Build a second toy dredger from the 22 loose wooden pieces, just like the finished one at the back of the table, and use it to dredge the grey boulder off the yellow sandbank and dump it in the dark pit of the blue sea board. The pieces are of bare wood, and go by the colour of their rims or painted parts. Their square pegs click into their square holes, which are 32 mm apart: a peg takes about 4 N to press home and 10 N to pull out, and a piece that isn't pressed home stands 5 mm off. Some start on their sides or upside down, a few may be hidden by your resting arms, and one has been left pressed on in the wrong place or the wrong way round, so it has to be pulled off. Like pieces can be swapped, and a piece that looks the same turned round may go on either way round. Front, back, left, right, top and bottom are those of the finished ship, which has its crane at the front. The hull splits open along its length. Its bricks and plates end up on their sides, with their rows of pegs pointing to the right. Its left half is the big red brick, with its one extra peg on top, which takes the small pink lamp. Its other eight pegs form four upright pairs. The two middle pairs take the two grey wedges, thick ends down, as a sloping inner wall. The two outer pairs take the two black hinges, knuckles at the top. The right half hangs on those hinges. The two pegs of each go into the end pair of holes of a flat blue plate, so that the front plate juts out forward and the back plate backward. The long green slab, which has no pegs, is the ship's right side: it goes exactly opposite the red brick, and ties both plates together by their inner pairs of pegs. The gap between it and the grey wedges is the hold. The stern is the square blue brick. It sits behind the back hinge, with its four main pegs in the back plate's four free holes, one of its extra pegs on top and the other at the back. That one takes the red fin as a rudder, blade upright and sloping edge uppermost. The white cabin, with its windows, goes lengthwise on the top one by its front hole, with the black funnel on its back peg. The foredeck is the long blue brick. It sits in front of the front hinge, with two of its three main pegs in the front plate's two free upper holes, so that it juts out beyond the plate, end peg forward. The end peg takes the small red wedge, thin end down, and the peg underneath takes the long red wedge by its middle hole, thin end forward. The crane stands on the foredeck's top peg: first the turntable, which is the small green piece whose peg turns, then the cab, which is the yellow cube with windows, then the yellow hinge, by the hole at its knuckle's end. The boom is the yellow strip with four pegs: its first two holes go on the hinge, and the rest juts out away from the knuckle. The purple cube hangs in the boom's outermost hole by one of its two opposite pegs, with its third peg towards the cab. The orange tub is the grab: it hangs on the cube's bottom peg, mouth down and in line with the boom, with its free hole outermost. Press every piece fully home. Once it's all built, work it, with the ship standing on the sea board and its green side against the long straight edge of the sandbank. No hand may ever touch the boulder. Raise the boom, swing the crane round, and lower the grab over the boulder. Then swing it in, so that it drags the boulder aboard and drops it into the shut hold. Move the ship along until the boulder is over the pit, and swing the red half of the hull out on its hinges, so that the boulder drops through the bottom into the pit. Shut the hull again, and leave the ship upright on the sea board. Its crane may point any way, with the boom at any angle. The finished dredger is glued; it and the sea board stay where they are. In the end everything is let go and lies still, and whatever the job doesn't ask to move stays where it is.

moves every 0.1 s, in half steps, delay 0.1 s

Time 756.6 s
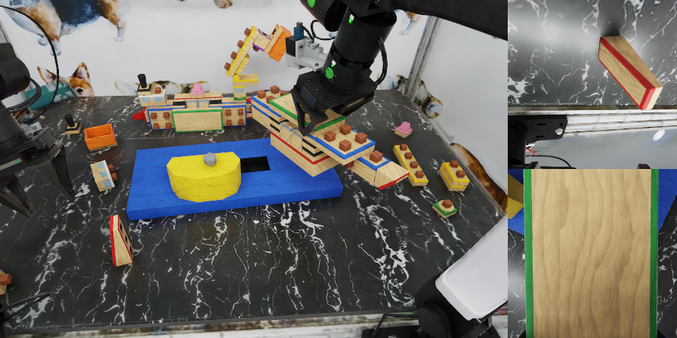C541 R526577365486595526584498554064 L426590332537591480588473540057

L508486500488446478500
L509486503488446478500
L510486504487446476500
L510486504487446476500
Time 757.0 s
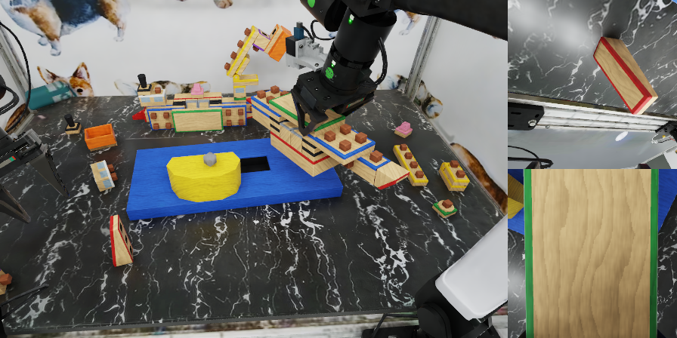C541 R526577365486595526584498554064 L425590332547587485572472564057

L511486505485446475500
L513484504485448475500
L513484507485448475500
L513484504485448475500
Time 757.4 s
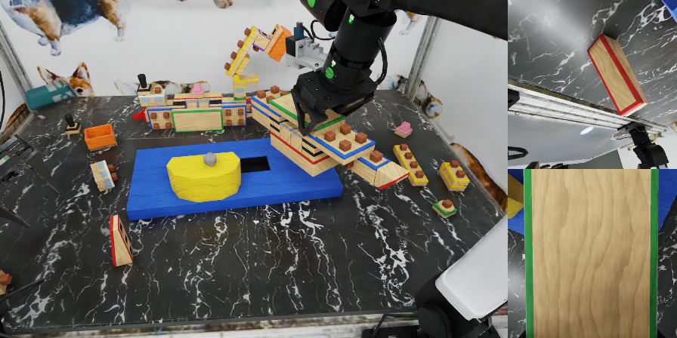C541 R526577365486595526584498554064 L425590331557581490551474582057

L514484505484448473500
L514484505484448473500
L516484507483448472500
L517486505483450472500
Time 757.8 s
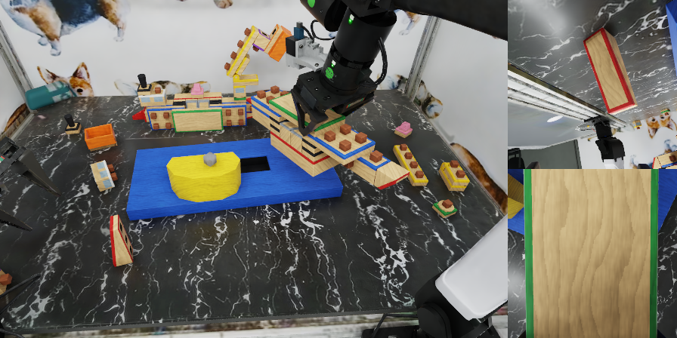C541 R526577365486595526584498554064 L425591330567574498524481595057

L517486505481450471500
L519486507481450471500
L519488507480450469500
L519496515482450469500
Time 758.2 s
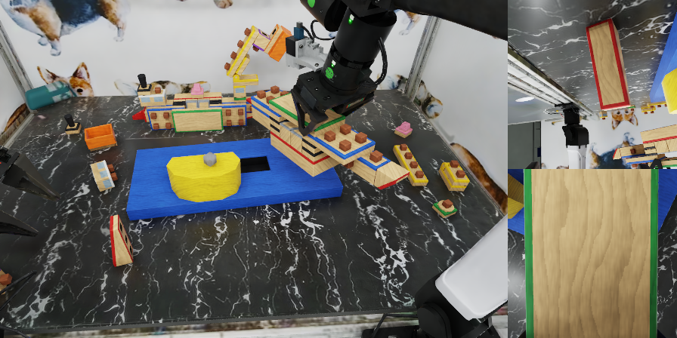C541 R526577365486595526584498554064 L427592328574567505500492600057

L517504522487448471500
L520512525493456476500
L522512526498466479500
L519508527503474483500
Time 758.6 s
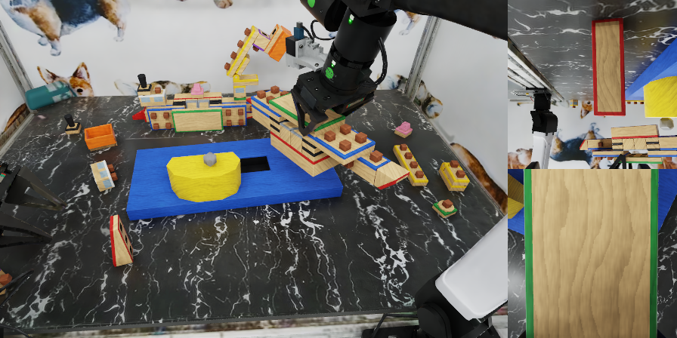C541 R526577365486595526584498554064 L429596328577562513483500599057

L516506527504480484500
L516502524505484486500
L516500521507486487500
L514498520505488489500
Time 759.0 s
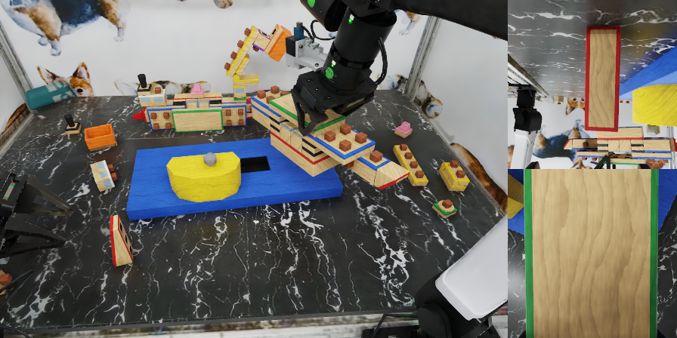C541 R526577365486595526584498554064 L431599329578559518476502597057

L514498517505488489500
L513496518505490489500
L510492515505490489500
L507486515507492490500
